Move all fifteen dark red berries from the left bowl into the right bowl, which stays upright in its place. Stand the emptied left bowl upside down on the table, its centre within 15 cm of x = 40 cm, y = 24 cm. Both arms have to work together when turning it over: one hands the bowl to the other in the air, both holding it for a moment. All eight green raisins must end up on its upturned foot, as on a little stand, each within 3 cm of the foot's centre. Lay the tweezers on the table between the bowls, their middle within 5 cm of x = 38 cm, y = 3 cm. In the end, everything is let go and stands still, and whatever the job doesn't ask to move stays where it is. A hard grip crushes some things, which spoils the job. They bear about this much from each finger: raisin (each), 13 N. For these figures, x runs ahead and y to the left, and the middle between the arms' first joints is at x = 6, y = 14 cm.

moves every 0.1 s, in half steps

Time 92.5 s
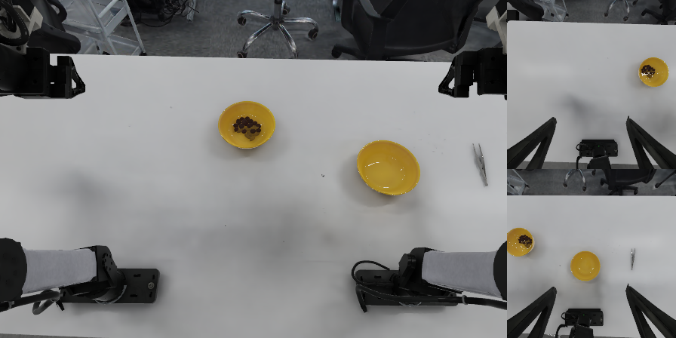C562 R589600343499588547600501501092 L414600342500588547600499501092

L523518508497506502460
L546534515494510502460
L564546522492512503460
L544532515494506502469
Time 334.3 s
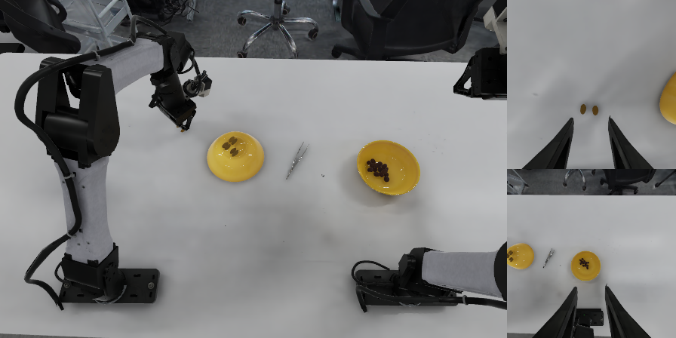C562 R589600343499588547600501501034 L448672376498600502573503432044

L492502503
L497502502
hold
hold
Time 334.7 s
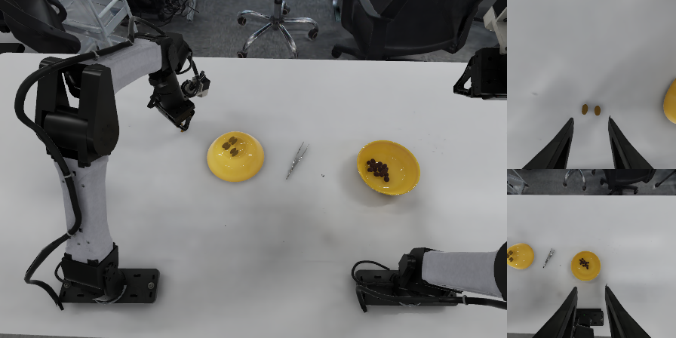C562 R589600343499588547600501501034 L447673376498600501574502432044

L500498503
L500496503
L500496503
hold
L500496503
L501496502
L501498502
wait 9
L502502506500508503493
L503508508500514503493
L502514506498514504500
L499522498495510504500
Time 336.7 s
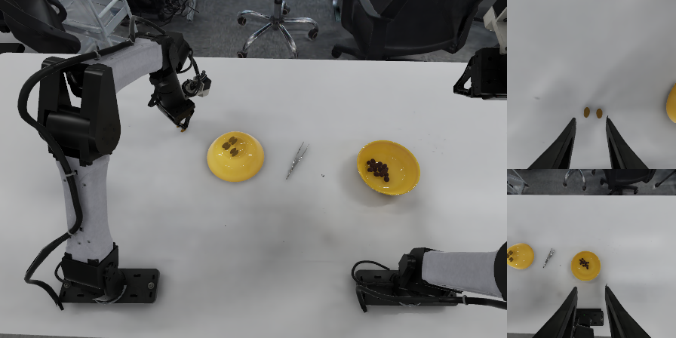C562 R589600343499588547600501501034 L447673377498600501572502430037

L499522498495506504500
L500520500498504504500
L500518500
L498512501
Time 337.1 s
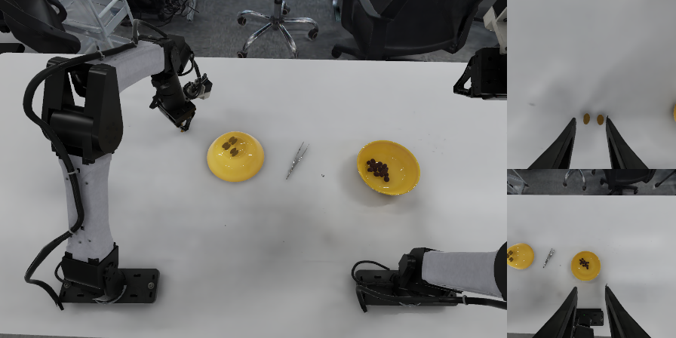C562 R589600343499588547600501501034 L447676377498600501571502429037

L496512495
L498510494495504504500
L498510494495504504500
L496510495
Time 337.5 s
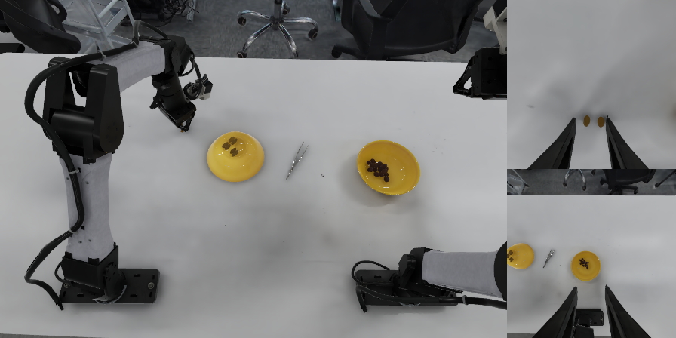C562 R589600343499588547600501501034 L447677377498600500570501429037

L498506497
L499502498
hold
hold
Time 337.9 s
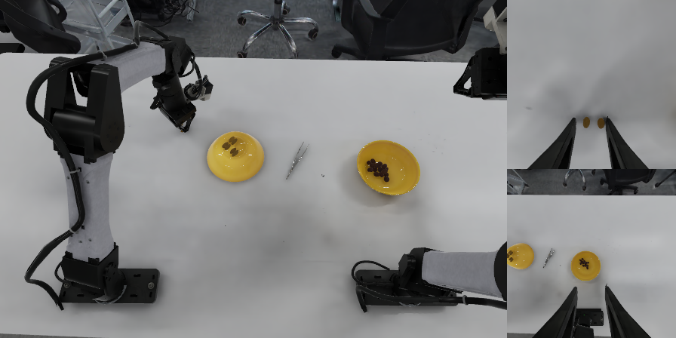C562 R589600343499588547600501501034 L447677377498600499570501428037

hold
hold
L500502500
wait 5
L500502500500500500480
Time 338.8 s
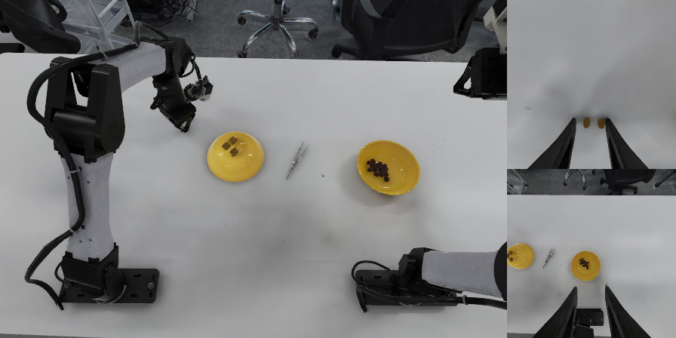C562 R589600343499588547600501501034 L447677377497600499570501428037

L502502499500500500480
L499502498500500500491
L500500497
hold
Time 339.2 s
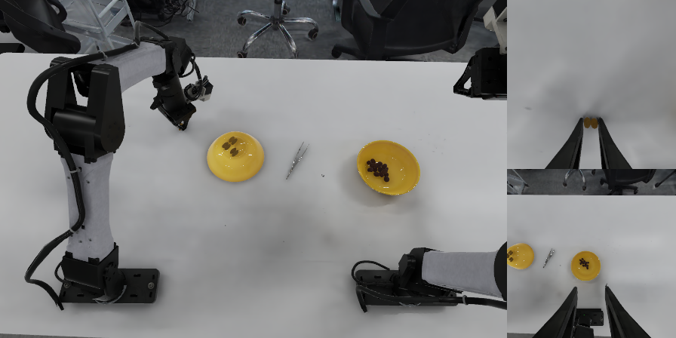C562 R589600343499588547600501501034 L447677377497600499570501428018

hold
L501466504509500498500
L503432510518500497500
L505400516525500494500
L507370522534500492500
L505396516527500492500
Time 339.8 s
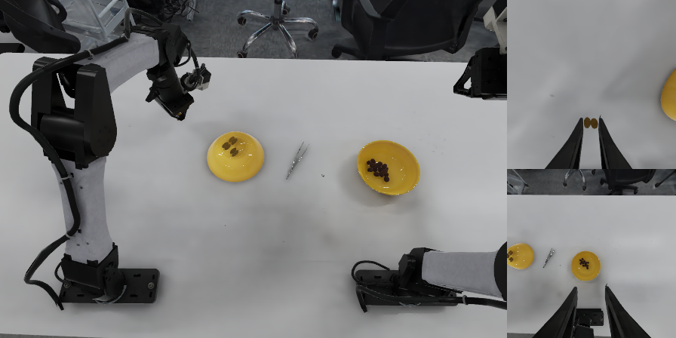C562 R589600343499588547600501501034 L447669379499600507570506428018

L503436508516500495500
L501470502508500497500
L500478500
L500480500
L500478500
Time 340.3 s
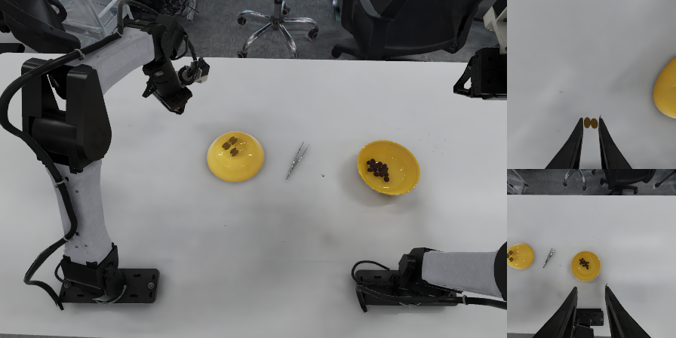C562 R589600343499588547600501501034 L448663380500599512570509429018

L500480500
L500482500
L500490500
L499498498
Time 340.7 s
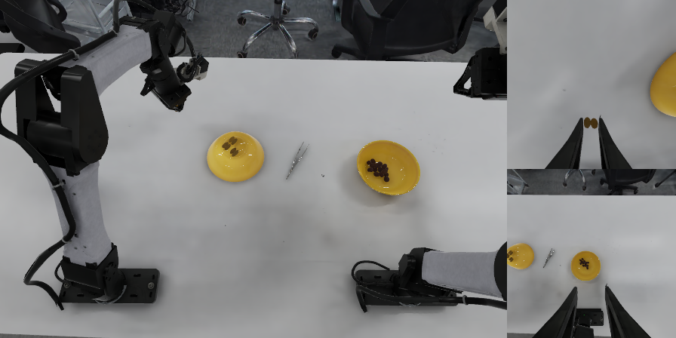C562 R589600343499588547600501501034 L448660380501599515570510429018

hold
hold
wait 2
L525498486498496501500
L550496470496494501500
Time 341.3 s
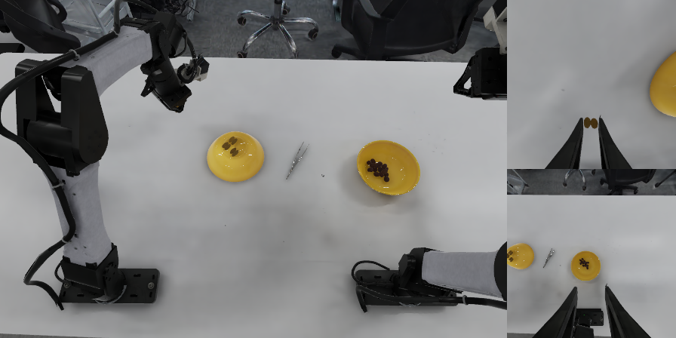C562 R589600343499588547600501501034 L448661380501599514570510429018

L573496458493492500500
L560496463493490500500
L556498461493486500500
L557498460493484500500
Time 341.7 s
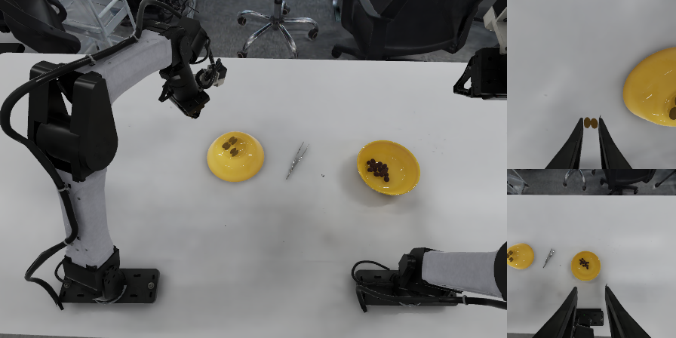C562 R589600343499588547600501501034 L459660375501599512570508429018

L570498453493482500500
L556498461493486500500
L554496462493484500500
L557496463493482500500
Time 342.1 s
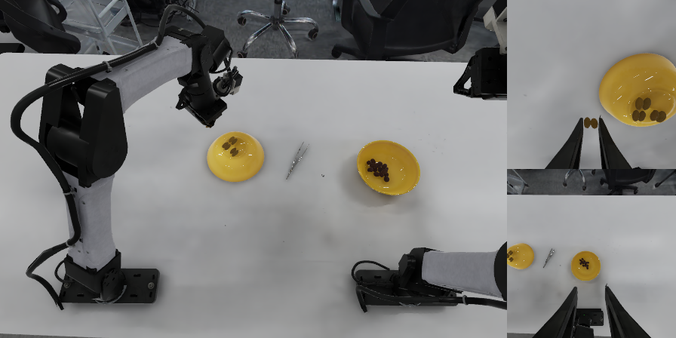C562 R589600343499588547600501501034 L470660367500600508573506432018

L570494460494482499500
L560492473497486500500
L562494476496484498500
L559498476494484499500
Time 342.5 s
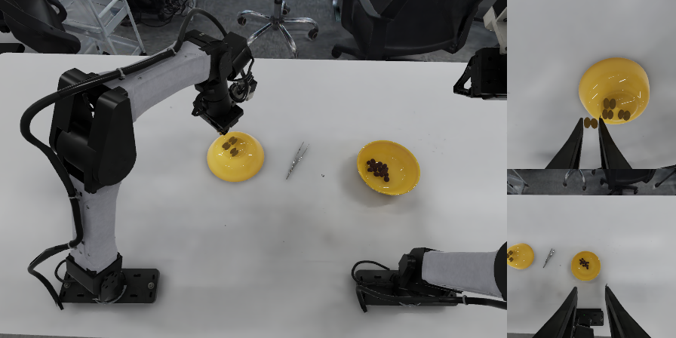C562 R589600343499588547600501501034 L479658361500600506575504434018

L561504475494484499500
L556514475493486500500
L540520483491488502500
L527532490491488504500
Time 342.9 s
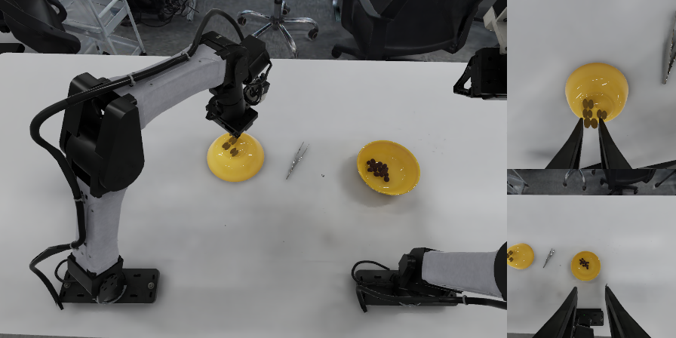C562 R589600343499588547600501501034 L486656357500600506577504437018

L520540493491490504500
L518544494489492506500
L515542494489494506500
L516540495491496504500
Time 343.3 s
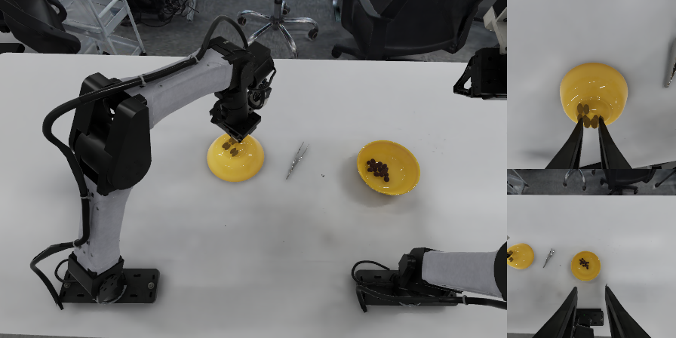C562 R589600343499588547600501501034 L488660356498600504579504439018

L516536495492496503500
L515536494492496503500
L516536495492496503500
L515534496492496503500
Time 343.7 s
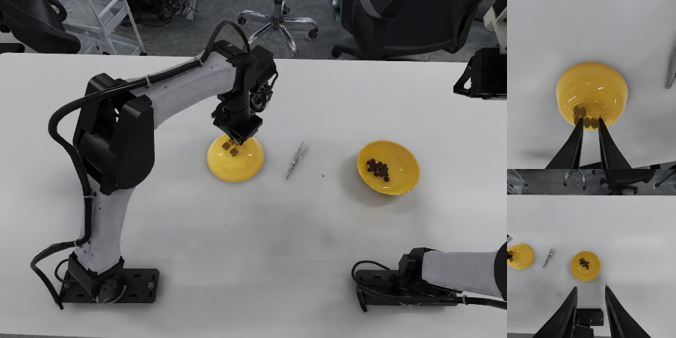C562 R589600343499588547600501501034 L488662355497600502579504439018

L513530498492496503500
L512526499494496502500
L513522500496496501500
L512522499496496501500
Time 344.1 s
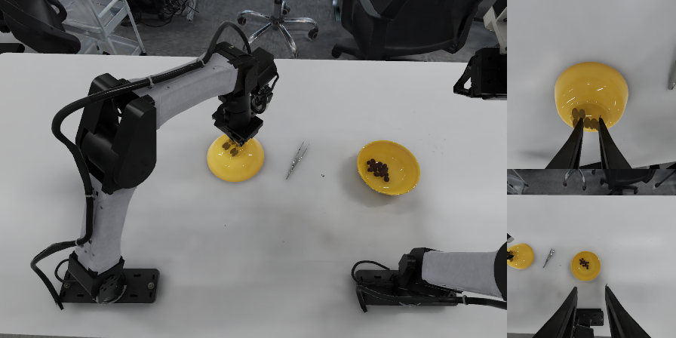C562 R589600343499588547600501501034 L488663355496600501579504439018

L512522499496496501500
L510518500
L508510501
L503506500
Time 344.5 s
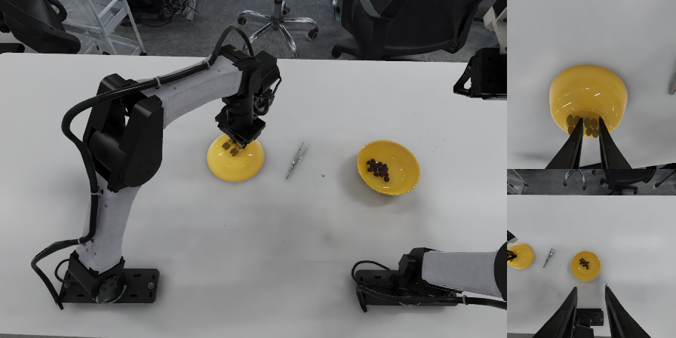C562 R589600343499588547600501501034 L490665355496600500580503440018

hold
hold
hold
L500498500500500500506
L500498500500500500506
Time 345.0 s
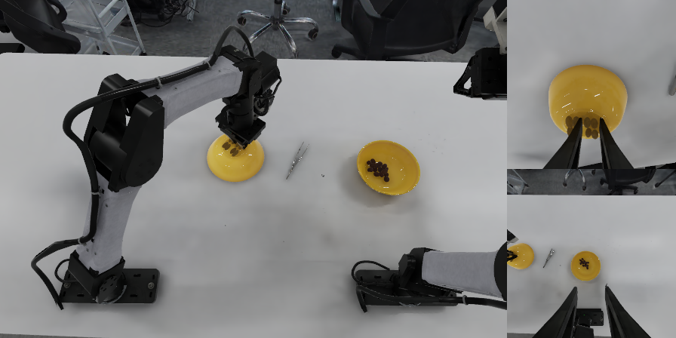C562 R589600343499588547600501501034 L490665355496600499580503441022

hold
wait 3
L500468500508502494500
L500436500516502488500
L488420487521502484500
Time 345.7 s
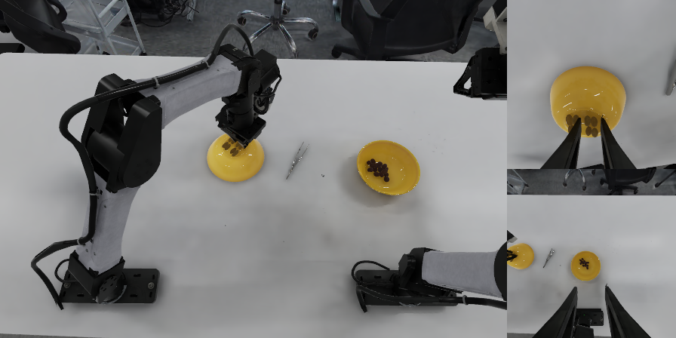C562 R589600343499588547600501501034 L490663356499600502580503441023

L473412470526502481500
L458422454527502480536
L447436442527502480536
L451454447521502484517
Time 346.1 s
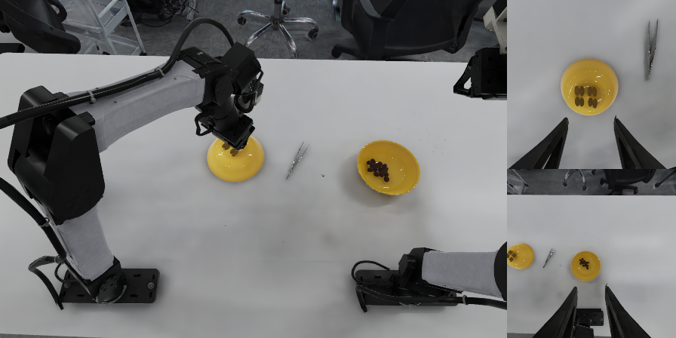C562 R589600343499588547600501501034 L485651350511598518581502441059

L451456447524502485500
L450462450524502485500
L448464447522502486500
L462472466516502491500
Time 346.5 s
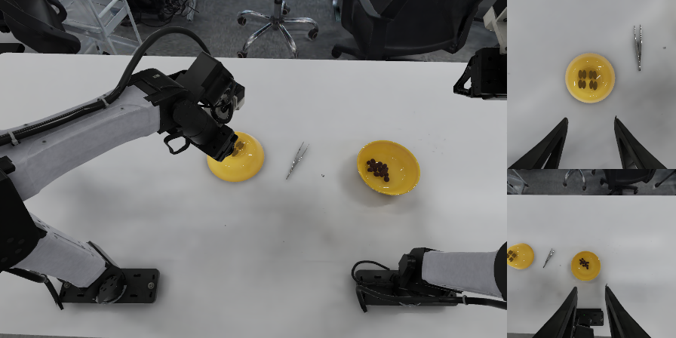C562 R589600343499588547600501501034 L480645343520594529581501441059

L467482472512502493500
L469490475512502493500
L467488472512504493500
L472484476514504495500
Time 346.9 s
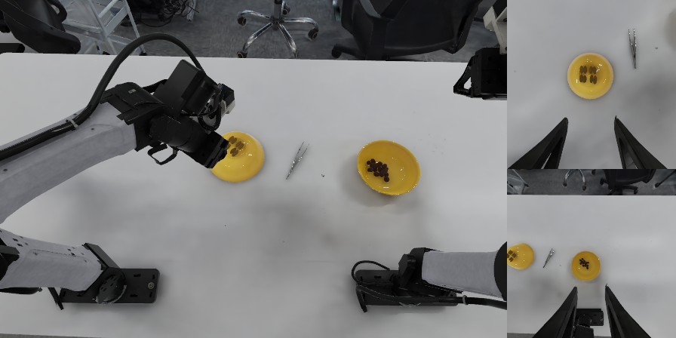C562 R589600343499588547600501501034 L476641338525590535581501441059

L476488481512504496500
L477496482509502498500
L475496484509502498500
L476496485508502497500
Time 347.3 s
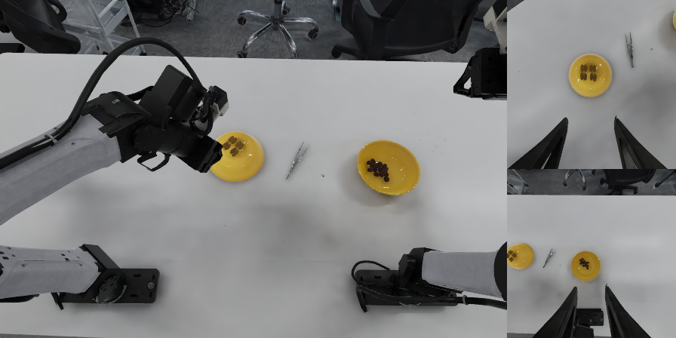C562 R589600343499588547600501501034 L474639336528588539580501441059

L476494485509502498500
L480498490507502500500
L482502493
L485506496
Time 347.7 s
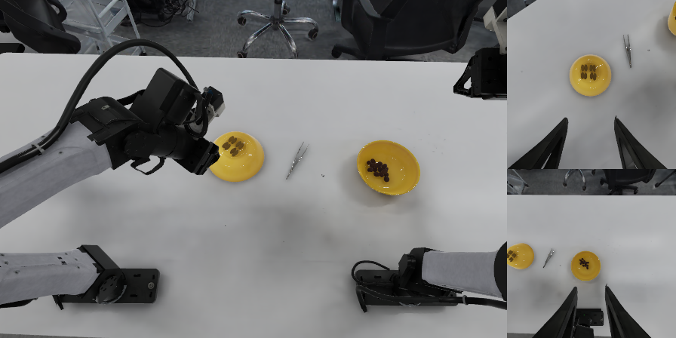C562 R589600343499588547600501501034 L474638335529587540580501440059

L485506496
L485506496
L485506496
L489502498
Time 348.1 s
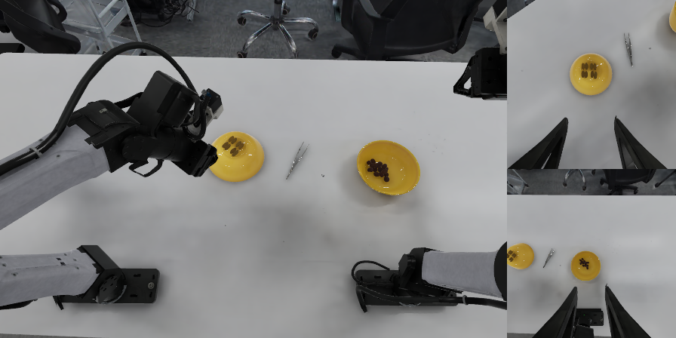C562 R589600343499588547600501501034 L473638334529587541580501440059

L493502500
L496502501
hold
hold
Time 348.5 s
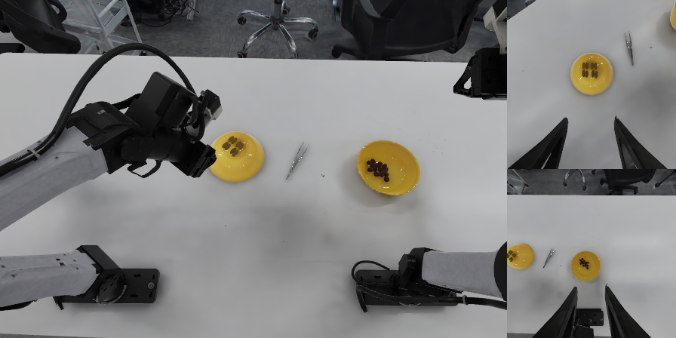C562 R589600343499588547600501501034 L472638334529586541580502439059

hold
hold
hold
hold
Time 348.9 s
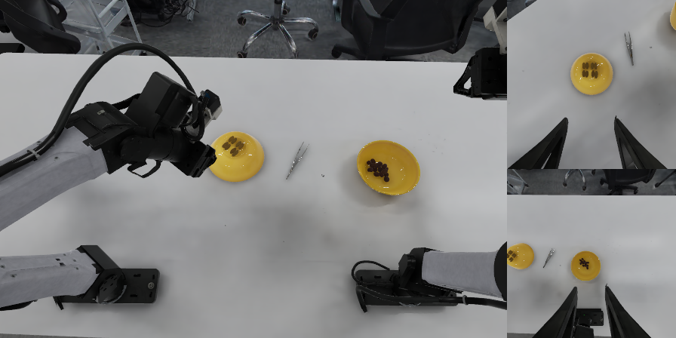C562 R589600343499588547600501501034 L472638334529586541580502439059

hold
hold
hold
hold
